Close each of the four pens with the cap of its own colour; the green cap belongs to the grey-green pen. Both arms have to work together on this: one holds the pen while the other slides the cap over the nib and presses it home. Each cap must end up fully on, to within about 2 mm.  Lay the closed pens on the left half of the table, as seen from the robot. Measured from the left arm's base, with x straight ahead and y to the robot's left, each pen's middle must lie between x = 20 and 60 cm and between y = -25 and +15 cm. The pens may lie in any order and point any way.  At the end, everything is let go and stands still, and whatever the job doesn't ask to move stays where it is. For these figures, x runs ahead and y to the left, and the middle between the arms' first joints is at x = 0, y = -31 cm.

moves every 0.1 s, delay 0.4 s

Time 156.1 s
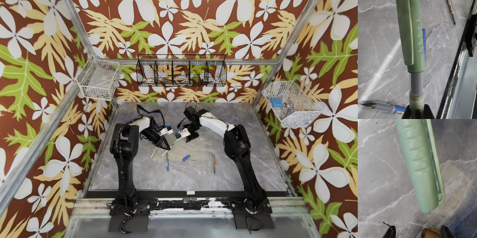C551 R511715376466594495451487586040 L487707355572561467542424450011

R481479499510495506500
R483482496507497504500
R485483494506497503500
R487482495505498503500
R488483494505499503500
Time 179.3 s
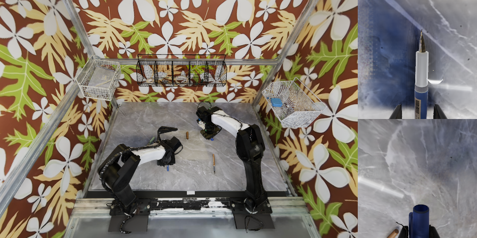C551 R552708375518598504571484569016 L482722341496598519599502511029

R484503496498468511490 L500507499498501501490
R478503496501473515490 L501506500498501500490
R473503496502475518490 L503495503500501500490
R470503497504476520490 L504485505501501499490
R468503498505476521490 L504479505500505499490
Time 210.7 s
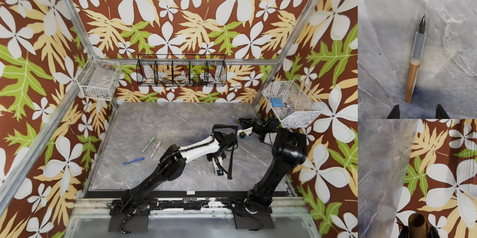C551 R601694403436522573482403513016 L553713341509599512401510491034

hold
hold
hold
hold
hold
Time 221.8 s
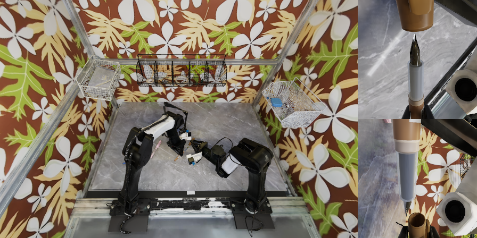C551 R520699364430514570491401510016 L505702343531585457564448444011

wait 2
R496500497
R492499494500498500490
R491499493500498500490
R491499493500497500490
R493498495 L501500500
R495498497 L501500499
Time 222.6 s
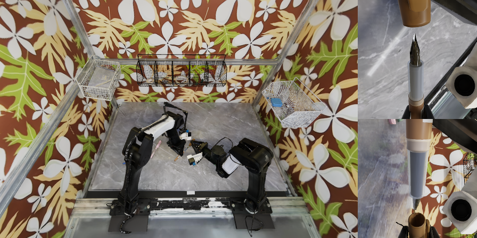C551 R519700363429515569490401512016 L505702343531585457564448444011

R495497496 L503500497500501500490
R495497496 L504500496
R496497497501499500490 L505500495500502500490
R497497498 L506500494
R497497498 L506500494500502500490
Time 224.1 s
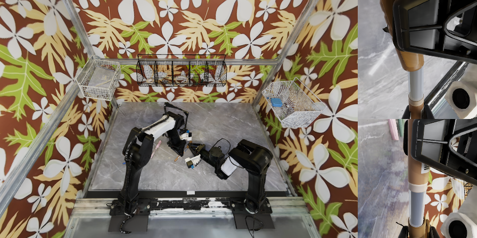C551 R515701359426516566489401512016 L505702342530585457564449443011

R497500499 L495499507500496499490
R497500499 L494499508500496499490
R497501499 L493500509500496499490
R497501499 L495500507501497499490
R497502499 L497501506502499500490
R497502498 L499502505
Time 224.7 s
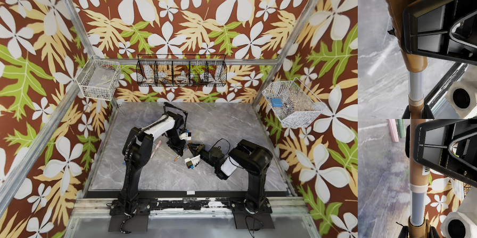C551 R515700359426516565490401512016 L505702343531585457565448444011

R498501499 L500502503
L500501503
L500501503
L499501503
L499501502
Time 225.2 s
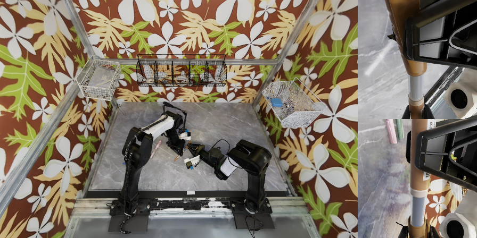C551 R514700358425514565490401511016 L504701343532584457565447445011

L499501502
L499501502
L499501502
L499501502
hold
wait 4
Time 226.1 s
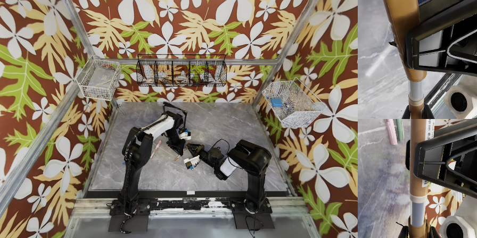C551 R514700358425515565490401511016 L505702343532585457565448445011

hold
R501498499502504500490 L499499500501501500490
R502496498503508498490 L500499500
R502495497505512498490 L500499499
R502494495505513497490 L501498498
R500494492504510499490 L503497499
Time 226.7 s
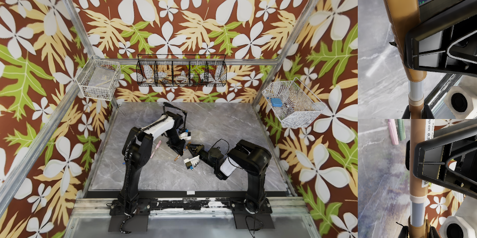C551 R514701358426515565489401511016 L505702343532585458565448445011

R497494489503506500490 L505497500501501498490
R492495484502500501490 L509497505503501495490
R487495480501496501490 L512497510505501493490
R482495476501492502490 L517497516508500491490
R477496472500488502490 L522496522511500488490
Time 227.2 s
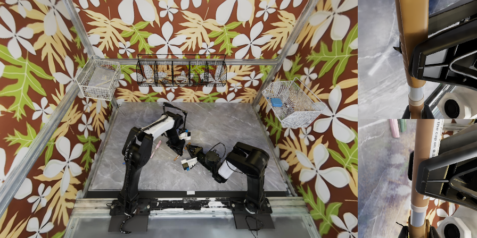C551 R513701357434516574486401509016 L504703343530586458566449444011

R474496469500484502490 L525496528513500486490
R470496466500481502490 L529496533516500484490
R470496466500481502490 L529496533516500484490
R470496466500481502490 L529496533516500484490
R471496467500481503490 L529496533516500484490
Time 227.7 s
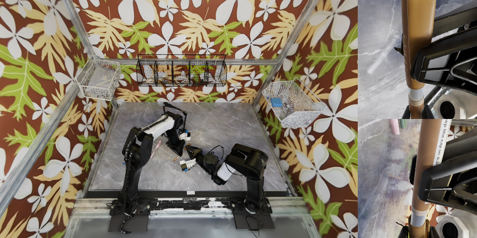C551 R512701356437516576486401508016 L504702343530585457566449445011

R471496467500481503490 L529496533516500484490
R477495472500485503490 L524496526513500487490
R481495477500488502490 L520496521510500489490
R484495480501490502490 L517496517508500491490
R486495482501491502490 L515496515507500492490
R488495484501492502490 L513496512506500493490
R490494486501493502490 L511496509505501494490
R492494488501495502490 L509496507503501495490
R494494489501496502490 L508496505502501496490
R496494491501497502490 L506497502501501497490
R498494493502498502490 L504497500500501497490
R498494493502498502490 L505497501
R498494493502498502490 L505497501
R498494493502498502490 L505497502501501497490
R498494493502498502490 L505497502501501497490
R498494494 L505497502501500497490
R497494495 L505497503501500497490
R497494496 L504497503
R497495497 L504498504
R497495498 L504498504502500498490
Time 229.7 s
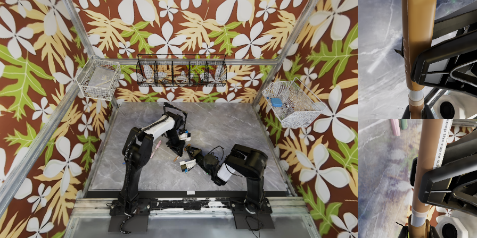C551 R512701355437515576486401508016 L504702342529585456566449445011

R497495498 L504498505502500498490
R497496498 L503498505502500498490
R497496498 L503499505502500498490
R497497498 L503499504
R497497498 L503500504
R497497498 L503500504
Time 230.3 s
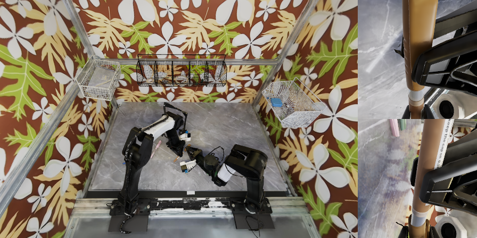C551 R513700354437514576486401507016 L504702341530585456566448445011

R497498498 L503500504
R497498498 L503500504
R497498498 L503500504
R497498498 L503500504
R497498498 L503501504
R497499498 L503501504
R497499498 L503501504
R497499498 L503501504
R497499498 L503501504
R497499498 L503501504
R497499498 L503501504
R498500499498498501490 L503501504
R500500500497498502490 L503501503
R500501500497498503490 L503501504
R499502500496497503490 L503502504
R493502494496494503490 L507502510505500496490
R487502488497490503490 L512502516508499493490
R481502482497487502490 L517502522510499491490
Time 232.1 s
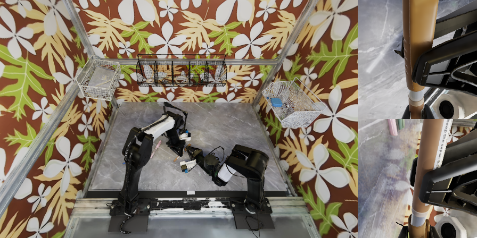C551 R513699354437514576487401507016 L504701342530585456565448445011

R477503478497485502490 L519502526512499490490
R475504476496484502490 L520501528513499489490
R471503472496481502490 L525501533515499487490
R471503472496481502490 L525501533515499487490
R471504472496481502490 L524501533515499487490
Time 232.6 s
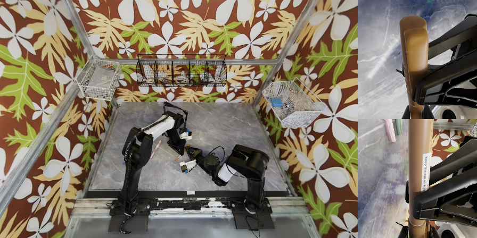C551 R512699354435514574488401508016 L506701344533585459564448443011

R471503472496481502490 L524501533515499487490
R471503472496481502490 L524501533515499487490
R478504479497485502490 L518501525512499490490
R483504483497488501490 L514501519509499493490
R487503487497491501490 L510501515507499495490
R489504489497492501490 L509501512506500495490
R491504491497494501490 L506501509504500497490
R493504493497495501490 L504501506503500498490
R495504495498497501490 L502501504502500499490
R497504497498498501490 L500501502500500500490
R499504499498499501490 L499502499499500501490
R501504501498500501490 L497502497498500502490
R502504502498501500490 L496502496498500502490
R502504501 L496502496498500502490
R502504501 L496502496498500502490
R502504501 L496502496498500502490
R502504501 L496502496498500502490
R502504501 L496502496498500502490
R502504501 L496502496498500502490
R502504501 L496502496498500502490
R502504501 L496502496498500502490
R502504501 L496502496
R502504501 L497502497
R502504502 L497502497
R502503502 L497502497
R502503502 L497502497
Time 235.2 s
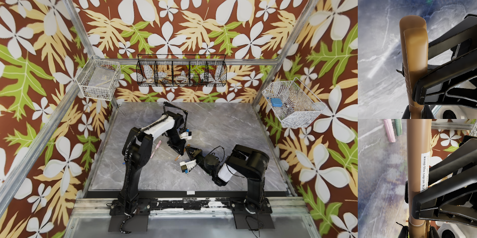C551 R511699353434514574489401509016 L505701343533585458564448443011

R502503502 L497502497
R502503502 L498501498
R503502502 L498501498
R503502502 L498501498
R503502503 L498501498
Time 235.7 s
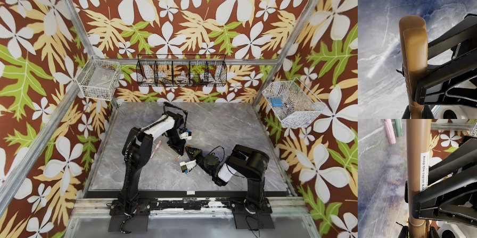C551 R511699353434514574490401510016 L505701343532585458564448443011

R503502502 L498501498
R503502502 L498501498
R503502502 L498501498
R503502502 L498500499
R503502502 L498500499
R502501502 L498500499
R502502502
R502502502500501500515
R502502502500501500515
R502501502500501500513
R503501503 L502499495
R503501503 L504498492497501500490
R503501503 L504498492497501499490
R511499493 L503498493497500499490
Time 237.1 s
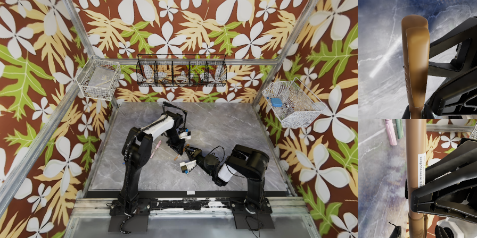C551 R511700353433514573490401510030 L504702345531586460565450443011

R519497483 L503498494
R522494480497502497500 L493500496502501504490
R518484484496502497500 L483503499506501508490
R524478492491502494500 L470507503512502514490
R535489494484502487500 L461506509519503518490
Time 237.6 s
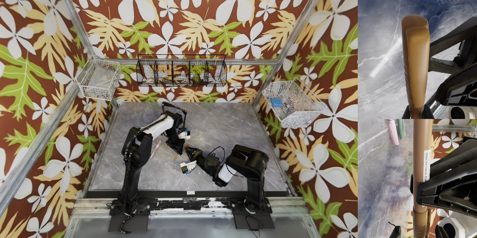C551 R514703350433518572487402512030 L504702345531586460565450443011

R544503495477502480500 L457505515524503519490
R548517495471501475500 L456506519526503520490
R545527493467499472500 L460514520526503521490
R542526490468497474500 L467519520524503520490
R534524486473496478500 L476517519521502516490
